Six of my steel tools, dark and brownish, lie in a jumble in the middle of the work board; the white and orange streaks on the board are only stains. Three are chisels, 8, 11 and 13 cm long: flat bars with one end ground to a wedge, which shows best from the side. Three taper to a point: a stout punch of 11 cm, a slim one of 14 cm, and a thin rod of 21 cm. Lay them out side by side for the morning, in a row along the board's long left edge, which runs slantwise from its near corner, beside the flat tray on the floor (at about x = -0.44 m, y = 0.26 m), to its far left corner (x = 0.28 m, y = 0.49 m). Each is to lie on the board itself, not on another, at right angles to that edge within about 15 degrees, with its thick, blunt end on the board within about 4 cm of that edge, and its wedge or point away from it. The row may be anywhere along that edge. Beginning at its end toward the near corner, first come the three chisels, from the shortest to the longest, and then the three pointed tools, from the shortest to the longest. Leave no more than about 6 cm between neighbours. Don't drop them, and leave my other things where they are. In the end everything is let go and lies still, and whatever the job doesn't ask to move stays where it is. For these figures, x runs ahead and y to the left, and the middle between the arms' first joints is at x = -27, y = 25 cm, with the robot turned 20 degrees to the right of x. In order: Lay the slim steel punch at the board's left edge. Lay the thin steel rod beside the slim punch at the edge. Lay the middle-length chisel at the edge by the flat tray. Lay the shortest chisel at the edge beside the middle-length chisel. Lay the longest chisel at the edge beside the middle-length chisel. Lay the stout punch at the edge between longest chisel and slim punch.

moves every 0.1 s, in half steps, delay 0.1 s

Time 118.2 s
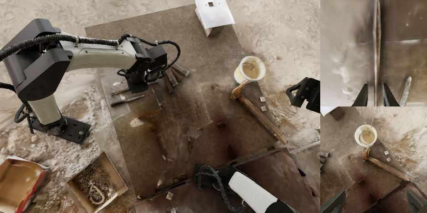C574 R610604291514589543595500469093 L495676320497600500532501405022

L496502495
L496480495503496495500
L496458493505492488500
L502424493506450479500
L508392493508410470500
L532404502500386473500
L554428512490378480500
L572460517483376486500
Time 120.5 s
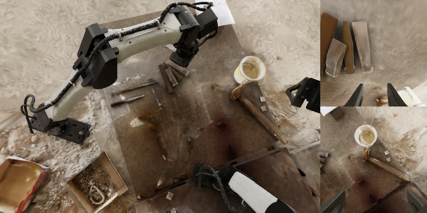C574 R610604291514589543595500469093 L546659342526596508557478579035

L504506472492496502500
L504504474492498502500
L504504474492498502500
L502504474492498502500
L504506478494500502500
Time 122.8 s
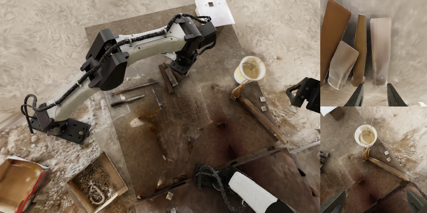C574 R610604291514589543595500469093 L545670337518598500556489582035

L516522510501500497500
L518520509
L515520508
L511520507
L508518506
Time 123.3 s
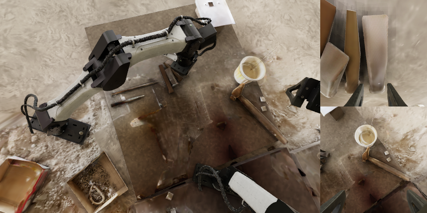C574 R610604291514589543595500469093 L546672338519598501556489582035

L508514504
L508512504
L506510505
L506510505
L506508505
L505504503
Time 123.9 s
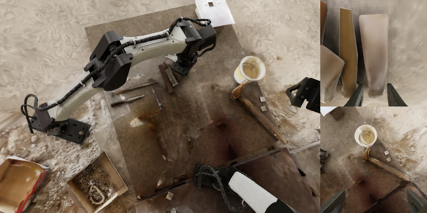C574 R610604291514589543595500469093 L547674338519598501556489582035

L503502503
hold
hold
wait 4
L502498499500500500465
L502498499500500500465
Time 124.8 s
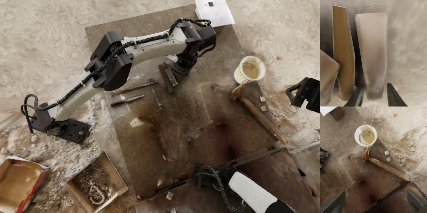C574 R610604291514589543595500469093 L547675338520598501556488582031

L500498500500500500473
L500498500501500502473
L500498500500500500473
L501486502
L501474502503500497490
L501450502504500492490
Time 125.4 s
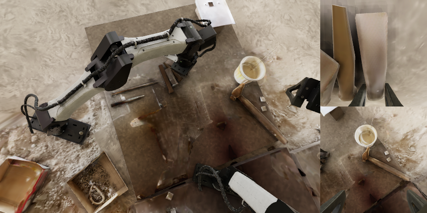C574 R610604291514589543595500469093 L547675338519598501556489582027

L500428500507500489490
L500414500508500487490
L500402500508500485490
L501402502510500484490
L503408501508500485490
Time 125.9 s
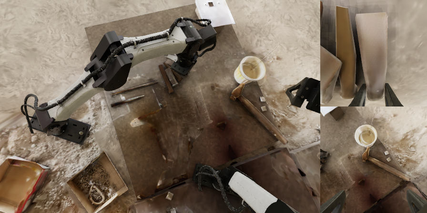C574 R610604291514589543595500469093 L547673338520598501556488582027

L501418502508500487490
L501428502507500489490
L500430500507500489490
L500430500507500489490
L500434500505500490490
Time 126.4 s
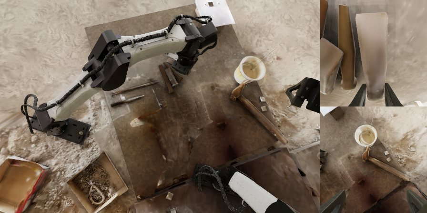C574 R610604291514589543595500469093 L547670338522598502556486582027

L503444501505500490490
L500464500503500495490
L497486499
L497504499
L497508499
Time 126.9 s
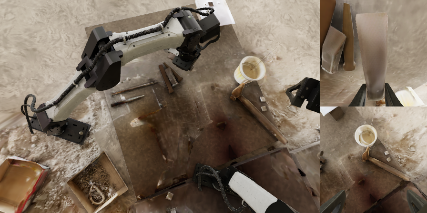C574 R610604291514589543595500469093 L548662339526596504555481581027

L500506500
L503506501
L503506501
L503506501
L503504501
L503506501
L503506501
L503504501
L491504486503516501490
L480504471504530505490
L461504441509564510490
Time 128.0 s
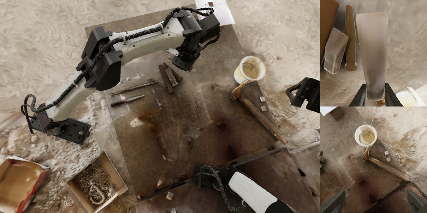C574 R610604291514589543595500469093 L546663338524597503557483580027

L452484421515594508490
L440464395517620501490
L434454382517632495490
L426462378516638491490
L425474381516640491490
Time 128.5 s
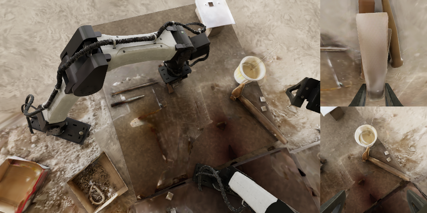C574 R610604291514589543595500469093 L531664320513599495593490536027

L424486385515642487490
L426490389514644485490
L422490386513646481490
L421490382512646477490
L415490376509636476490
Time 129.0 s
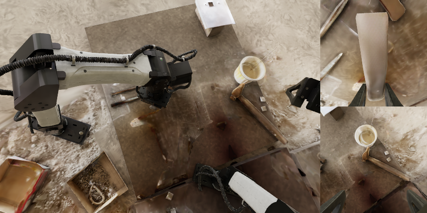C574 R610604291514589543595500469093 L512662296508599490587488453027

L409494371507626477490
L413516383503600489490
L417538394499578503490
L447568433497548518490
L470586463496526528490
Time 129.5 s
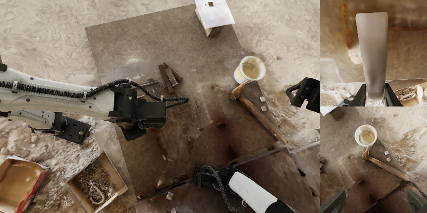C574 R610604291514589543595500469093 L493663272503599487538487408027

L488580487498512526490
L492570494499508523490
L499536496497506509490
L501518497497506503490
L503508497
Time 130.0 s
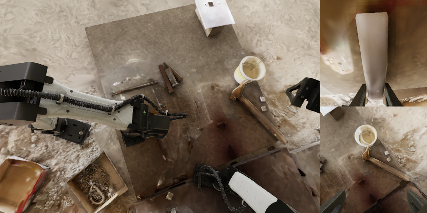C574 R610604291514589543595500469093 L490674270488598487533492406027

L503508497
L501508497
L499508498
L499508496
L499506496
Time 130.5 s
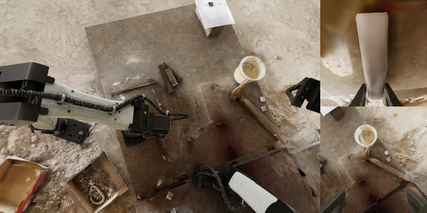C574 R610604291514589543595500469093 L491674270488598487531492405027

L497504497
hold
hold
hold
hold
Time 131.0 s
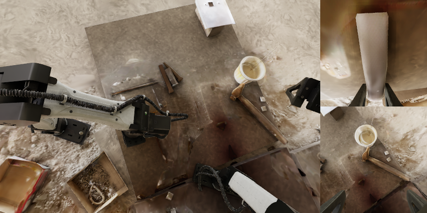C574 R610604291514589543595500469093 L491675269488598486530491405027

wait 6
L496502501500498500514
L496502501500498500514
L498502501500498500512
hold
hold
hold
L500478500501498491500
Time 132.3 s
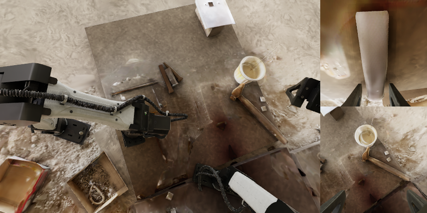C574 R610604291514589543595500469093 L491675269488598486531490405040

L503456501500496481500
L521418521509466462500
L540388542514436445500
L567406588520398450500
L585436633520370462500
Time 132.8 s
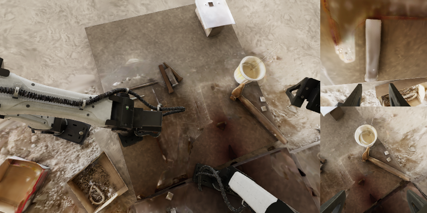C574 R610604291514589543595500469093 L493663270509599487542484411040

L597476662518352476500
L609482669518346476500
L615482665518352469500
L613480666516356466500
L608482663516370466495
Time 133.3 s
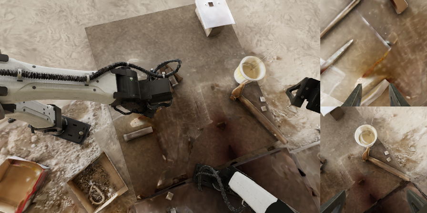C574 R610604291514589543595500469093 L508659296522597510594481473040

L605484660516384466495
L593488645516410470500
L580490630516432476500
L564488606516454483500
L553488588515470487500
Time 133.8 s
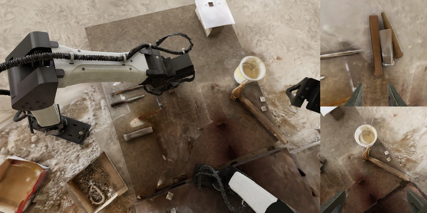C574 R610604291514589543595500469093 L526660319524593528591468528035

L532490561514480491500
L520490544513486494500
L513492536511490496500
L515492533511490496500
L515490533511492496500
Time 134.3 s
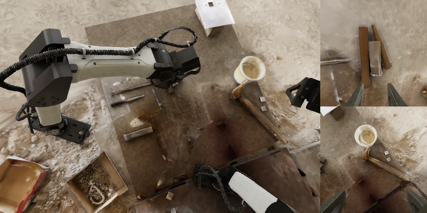C574 R610604291514589543595500469093 L529660325525592531587465534035

L515492533511492496500
L509492529510492497500
L505496517508494498500
L503496510
L503498503
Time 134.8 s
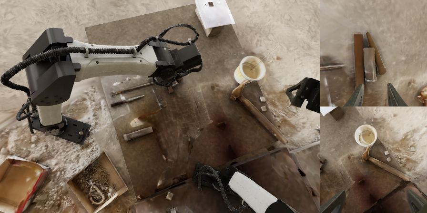C574 R610604291514589543595500469093 L531659329525590536585462536035

hold
hold
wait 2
L501508483494502508500
L501514470488500516500
L500520460482500522500
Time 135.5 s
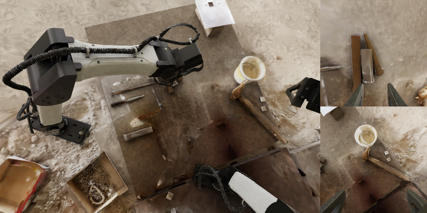C574 R610604291514589543595500469093 L533659330525589537585461536035

L492526448478498530500
L492528440479500532500
L495528439479500532500
L506532446481502527500
L517536453482504522500
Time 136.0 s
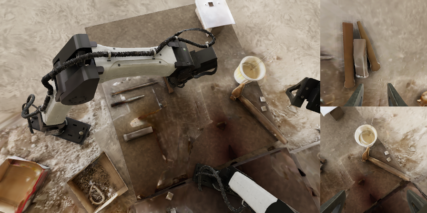C574 R610604291514589543595500469093 L539660326517593533587470540035

L510550457484504522500
L500560460484504522500
L484562461484504522500
L479558465486504521500
L477544467487504519500
